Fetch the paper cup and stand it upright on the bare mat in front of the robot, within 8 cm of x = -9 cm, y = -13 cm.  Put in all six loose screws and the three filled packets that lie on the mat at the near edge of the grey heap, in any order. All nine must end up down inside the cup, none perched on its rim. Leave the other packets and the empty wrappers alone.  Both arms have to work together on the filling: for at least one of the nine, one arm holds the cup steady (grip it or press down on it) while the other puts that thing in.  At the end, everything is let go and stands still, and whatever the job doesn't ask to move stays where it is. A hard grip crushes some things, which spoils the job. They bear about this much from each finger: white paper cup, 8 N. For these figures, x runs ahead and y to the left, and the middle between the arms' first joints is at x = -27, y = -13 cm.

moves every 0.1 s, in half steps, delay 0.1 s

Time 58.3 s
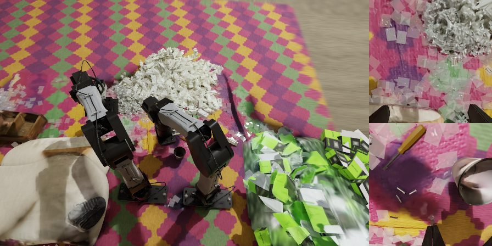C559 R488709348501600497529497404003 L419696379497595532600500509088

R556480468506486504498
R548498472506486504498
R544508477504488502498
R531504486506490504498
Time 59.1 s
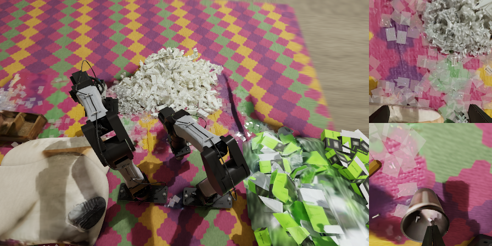C559 R501713338503600494536494407003 L419696379497595532600500509088

R499504512508498503498
R499504512508498503498
R499506510506498504498
R499506510506498504498
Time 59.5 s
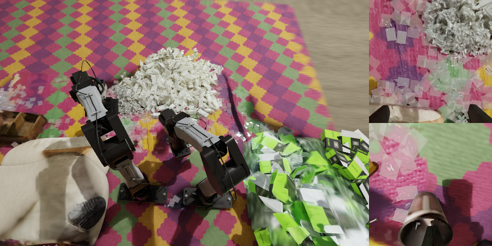C559 R501716338502600495536495407003 L419696379497595532600500509088

R499502510506498504498
R499498510506498502498
R499494510
R499492512506498502498
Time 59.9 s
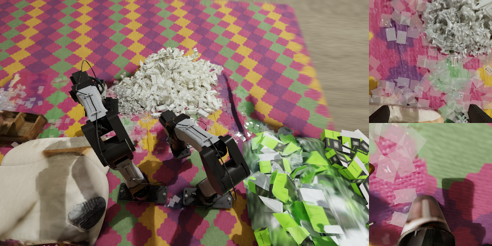C559 R501717338502600496536495407003 L419696379497595532600500509088

R497492512506498502498
R497492512506498502498
R499492512
R499492510
R499492510
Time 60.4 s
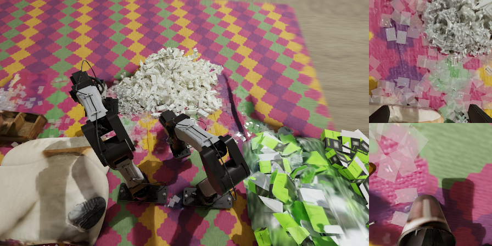C559 R501717338501600496537496407003 L419696379497595532600500509088

R499494510
R499494508
R499494508
R498494506
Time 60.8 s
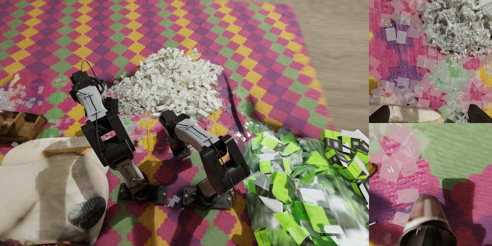C559 R501717338501600497537496407003 L419696379497595532600500509088

R498494506
R498494504
R498494504
R498496504
hold
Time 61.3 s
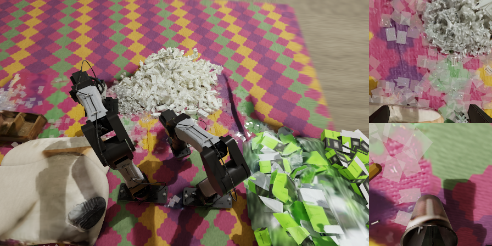C559 R501717339501600498537498407003 L419696379497595532600500509088

hold
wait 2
R498500500498500500514
R494500500498500500508
R490474507511500509500
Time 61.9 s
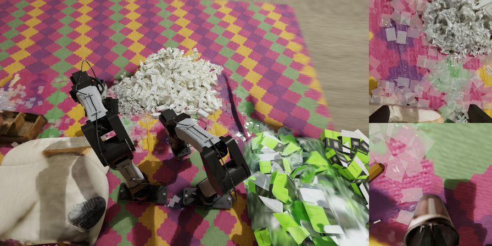C559 R500716340501600499537499407009 L419696379497595532600500509088

R489450511523500516500
R472434528519496515500
R455436543506492506500
R444472554496488498500
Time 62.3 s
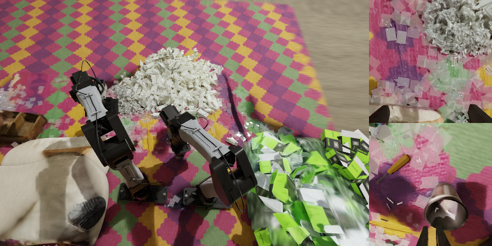C559 R497707344493599510537512408011 L419696379497595532600500509088

R442508553492486495500
R451526540489486493500
R451538538489486493500
R451544540492488495500
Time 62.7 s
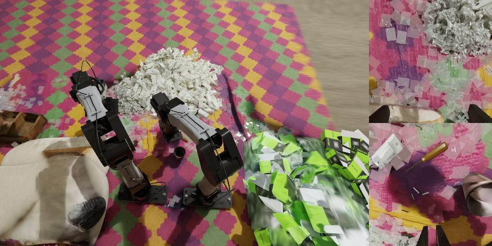C559 R488706355495600508542509410011 L419696379497595532600500509088

R455548536492488495500
R469538518494490496500
R477538508494492496500
R480540503496494498500
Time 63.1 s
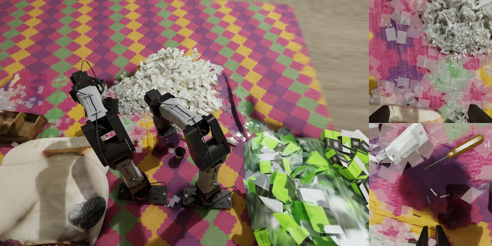C559 R483711361496600506545507411011 L419696379497595532600500509088

R482546501494494496500
R488544497492494497500
R491542493492494495500
R489538493494494496500
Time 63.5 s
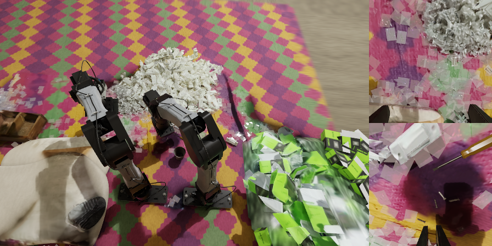C559 R481715363495600506547508412011 L419696379497595532600500509088

R491538491494494496500
R493538488492496497500
R495540486490496495500
R497538484490496495500
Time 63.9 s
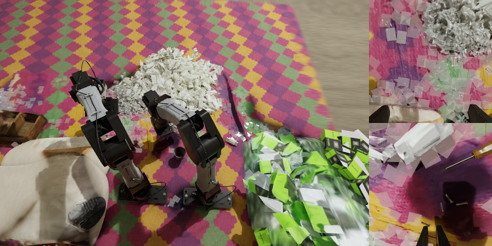C559 R480717365495600507547508412011 L419696379497595532600500509088

R495532484492496495500
R495526484494496496500
R497524484494496496500
R499524484492496497500
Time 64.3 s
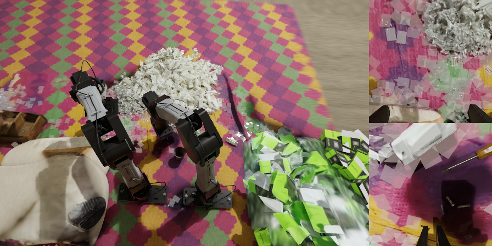C559 R480718365495600507548508412011 L419696379497595532600500509088

R501524482492496495500
R501522484492498497500
R501516486494498496500
R503510490
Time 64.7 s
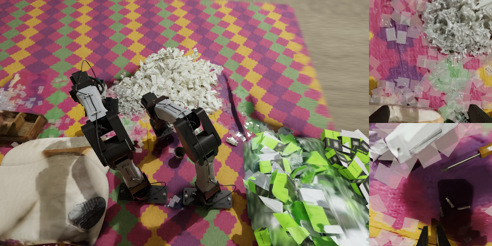C559 R479720364496600505549506413011 L419696379497595532600500509088

R503508490
R502506494
R502502496
hold
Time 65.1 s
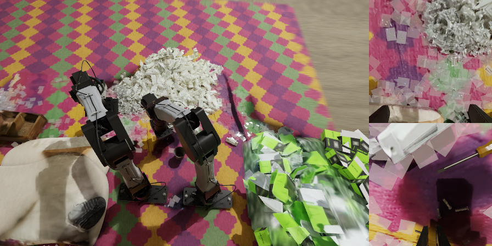C559 R480721363497600504549504413011 L419696379497595532600500509088

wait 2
R498500496500488500507
R497502492500476500507
R495502490500466500500
R495502488500462500500
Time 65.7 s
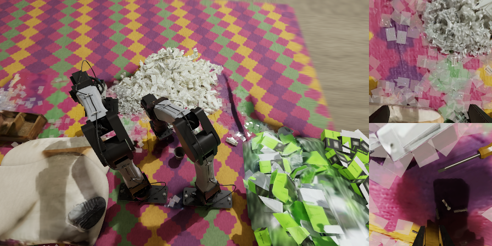C559 R480722362498600502556503417017 L419696379497595532600500509088

R497506492500472498500
R500512494498482498500
R502514496496492498500
R502516498496496496500
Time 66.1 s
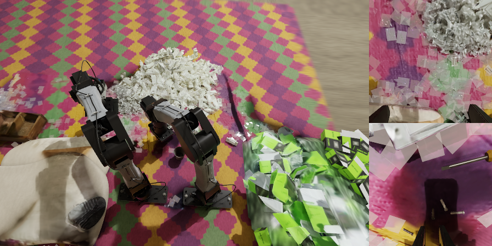C559 R479723361499600501565501424017 L419696379497595532600500509088

R502516498
R502516498496498496500
R502516498
R500510500
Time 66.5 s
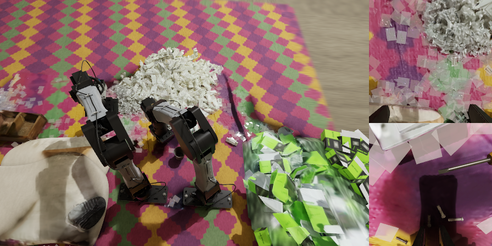C559 R480726360501600498566498425017 L419696379497595532600500509088

hold
hold
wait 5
R498504502500500500483
R498504502500500500483
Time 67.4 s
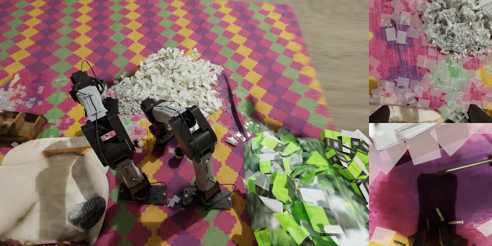C559 R480726360501600498566498425004 L419696379497595532600500509088

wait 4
R494476506506500506497
R489450513515500511497
R502418500515496511497
R515388487517490511497
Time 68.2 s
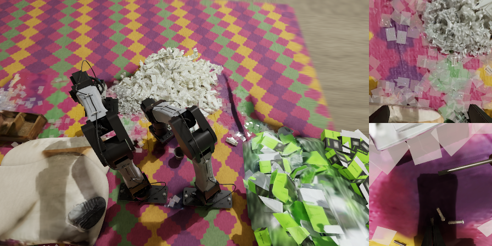C559 R480724360500600499566499425004 L419696379497595532600500509088

R532388470517486511497
R541408463515484509497
R547436458510486505497
R551454454508486503497
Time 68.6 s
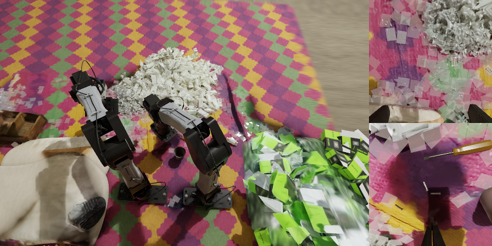C559 R485711354496600504572505431004 L419696379497595532600500509088

R553462454508486503497
R553466458508488503497
R538470473508492505497
R532484477508494503497
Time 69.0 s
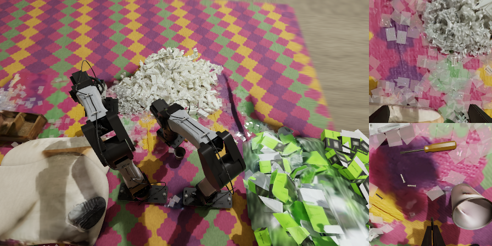C559 R492707347495600505576507436004 L419696379497595532600500509088

R529496480506494504497
R527500480506496504497
R521496486508496503497
R516494493508498505497
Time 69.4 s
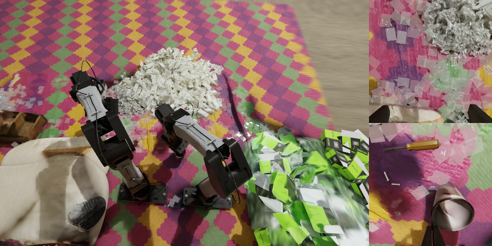C559 R496710342496600504579506438004 L419696379497595532600500509088

R516492495508498505497
R516494495508500505497
R514494495508500505497
R512492497508500505497
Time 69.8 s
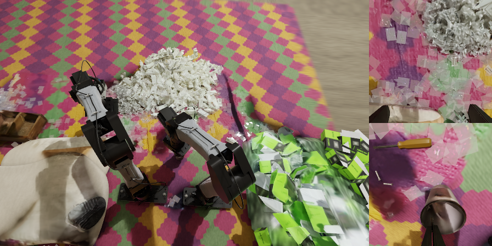C559 R497711341496600505580506440004 L419696379497595532600500509088

R510490499506500506497
R506486504506500506497
R504486504506502506497
R502486504506502506497
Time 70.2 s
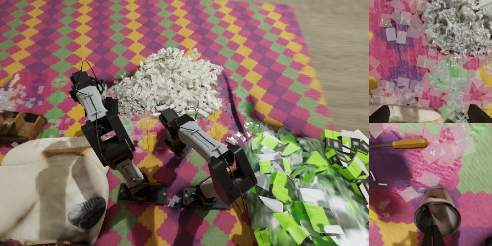C559 R498711340496600505580506441004 L419696379497595532600500509088

R502486504506502506497
R502486504506502506497
R500488504506502504497
R500494502
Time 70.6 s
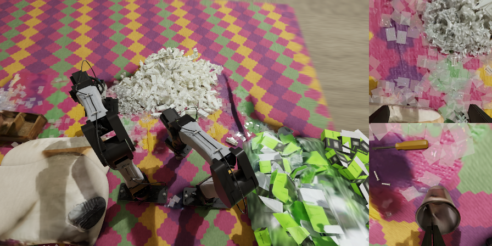C559 R499710340494600508580509440003 L419696379497595532600500509088

hold
hold
hold
R502504500
R502510498498500498497
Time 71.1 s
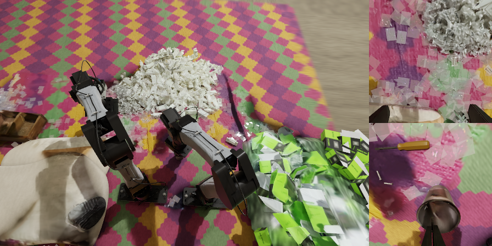C559 R499710340494599508580510440003 L419696379497595532600500509088

R504516498494500496497
R504518498492500495497
R504522496489500493497
R504524494487500491497
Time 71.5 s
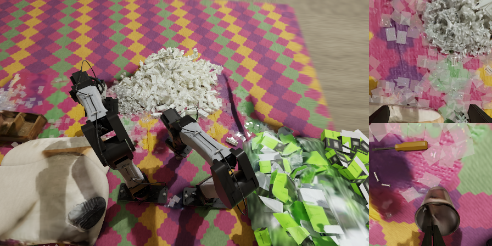C559 R499711340495600507580509440003 L419696379497595532600500509088

R504524494487500491497
R504524494487500493497
R504522494489500493497
R504522494489500493497
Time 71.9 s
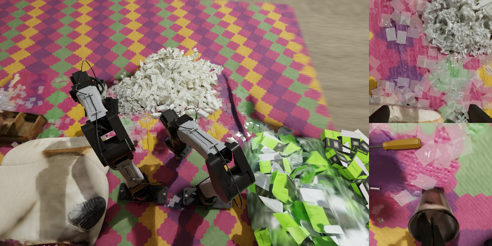C559 R499714339498600502580503440003 L419696379497595532600500509088

R504518496491500493497
R502514496494500494497
R502510498
R500508498
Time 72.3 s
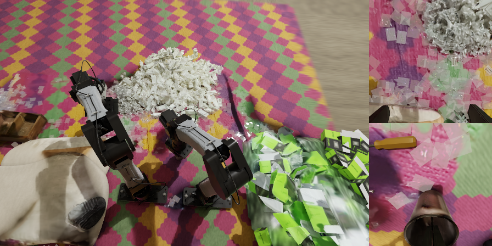C559 R500716339500600500580500440003 L419696379497595532600500509088

R500508498
R500508498
R500506498
hold
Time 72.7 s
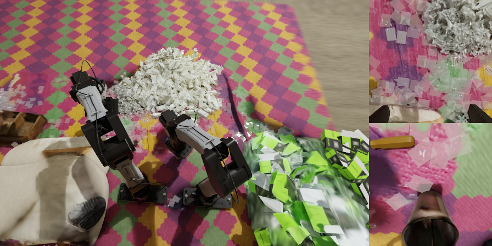C559 R500717339501600498580498440003 L419696379497595532600500509088

hold
hold
hold
hold
R498498504500500500514
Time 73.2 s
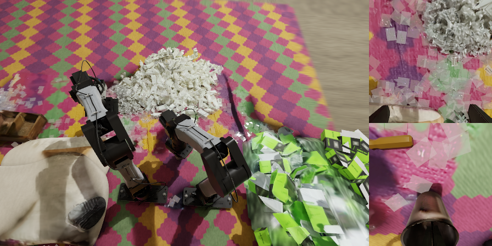C559 R500717339501600498579498439003 L419696379497595532600500509088

R496498506500500500507
R493472513513500509500
R488442521527500518500
R475424542525492516500
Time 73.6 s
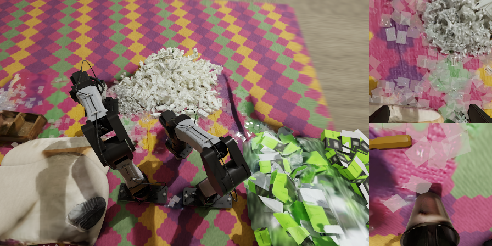C559 R500716339500600499579499439010 L419696379497595532600500509088

R464420559515486509500
R455452574504482502500
R452484578502480498500
R462502561500482498500
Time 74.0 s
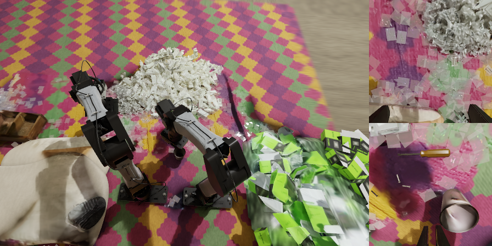C559 R493707349496600505582506444010 L419696379497595532600500509088

R464514559500482498500
R464518559502482500500
R466522557502482500500
R479512538502486500500
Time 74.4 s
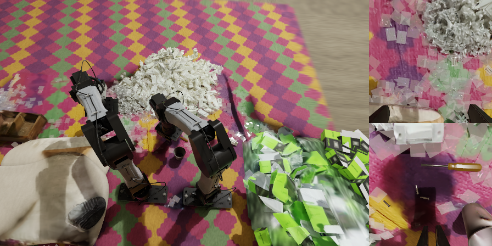C559 R488713357498600502586503450010 L419696379497595532600500509088

R484512529504488502500
R486512527506490504500
R490518523504492502500
R493518517502494500500
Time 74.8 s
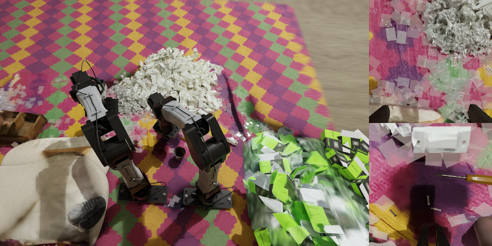C559 R485716360497600503588504453010 L419696379497595532600500509088

R497516512500494500500
R497516510500494500500
R499516508500494500500
R499516508500494498500
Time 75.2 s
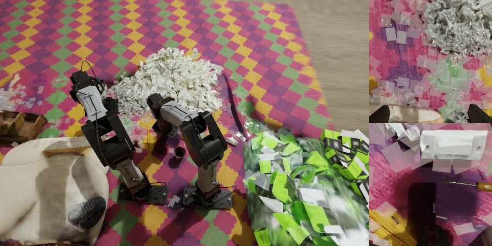C559 R484719362497600504589505454010 L419696379497595532600500509088

R500518506498494498500
R502514504
R502506504
R502502504
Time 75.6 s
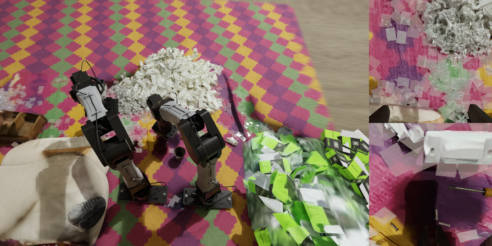C559 R484721362497600503589504455010 L419696379497595532600500509088

R502500504
R502500504
R502500504
R502500504
hold
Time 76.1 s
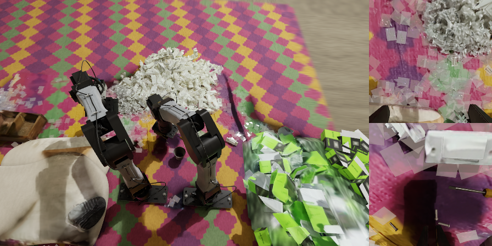C559 R484721362497600503590504456010 L419696379497595532600500509088

hold
hold
hold
hold
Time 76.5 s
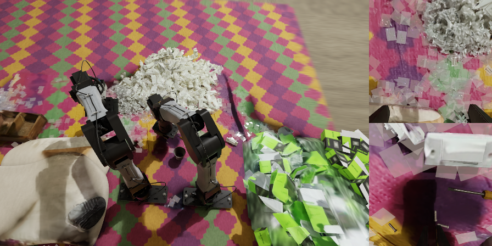C559 R484721363497600503590503457010 L419696379497595532600500509088

R502500506500500500511
R505502514500500500511
R505510510498500498506
R500512506496500498500
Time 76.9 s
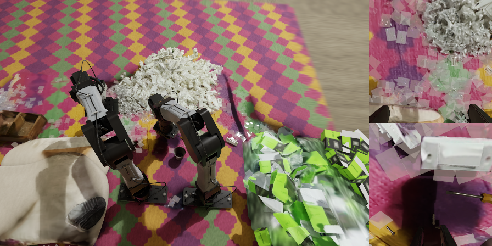C559 R486723363498600501590502456020 L419696379497595532600500509088

R498512502496500498500
R498510502
R498508502498500498500
R498510500498500498500
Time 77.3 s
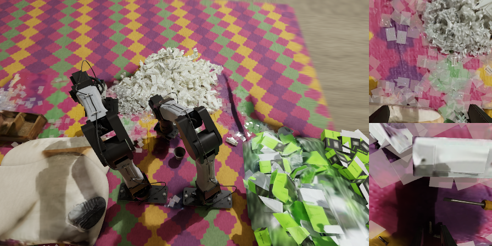C559 R486725363500600499590500456020 L419696379497595532600500509088

R498512500496500496500
R498506500
hold
hold
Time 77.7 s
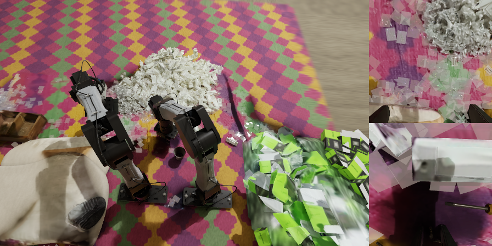C559 R486726363501600498590498456020 L419696379497595532600500509088

hold
hold
hold
hold
hold
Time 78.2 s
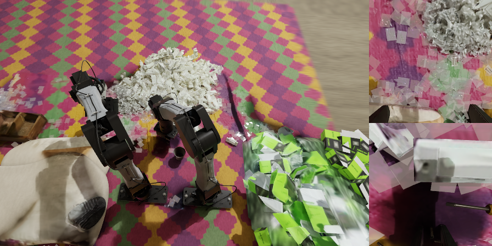C559 R486726363501600498590498456020 L419696379497595532600500509088

R500504498500500500479
R502502498500500500479
R504504496498500498495
R504502496
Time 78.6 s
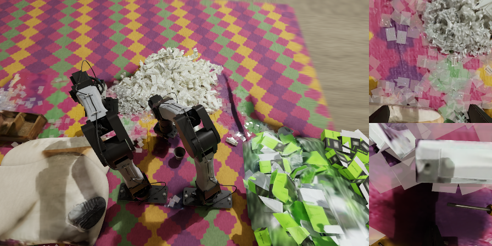C559 R486726363501600498590498456003 L419696379497595532600500509088

R502502498
hold
R496476506508500505498
R493450513517500511498
R504418496513494509498
R514388479510490505498
R527386456508484505498
R528396452511480507498
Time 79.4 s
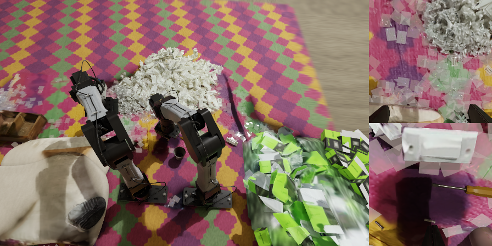C559 R489716358502600497591497459003 L419696379497595532600500509088

R534420441508480505498
R541446431504480504498
R539466437502484502498
R534490441502484502498
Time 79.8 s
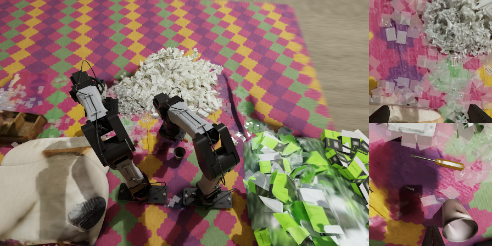C559 R495707349501600498594498467003 L419696379497595532600500509088

R530506448502486502498
R528516452502488502498
R518508469504490504498
R507510483506492504498
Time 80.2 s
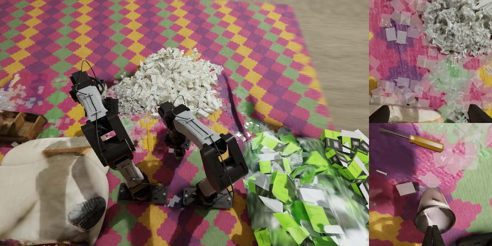C559 R500710341503600495596495471003 L419696379497595532600500509088

R500512494506494506498
R500514496506496504498
R500512496504496504498
R500510496504498504498
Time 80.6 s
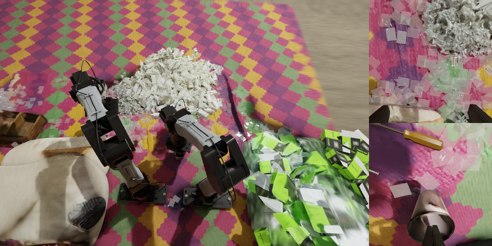C559 R500714340503600496596496473003 L419696379497595532600500509088

R500512496
R500512494
R500514494
R500510496
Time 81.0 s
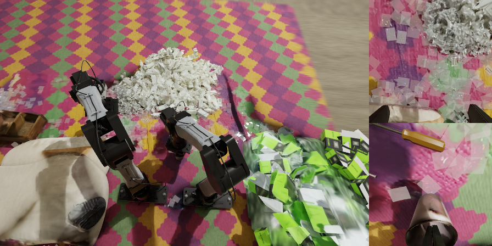C559 R500716340502600497596497473003 L419696379497595532600500509088

R500504496
R500500496
R500498496
R500498496
R500498496
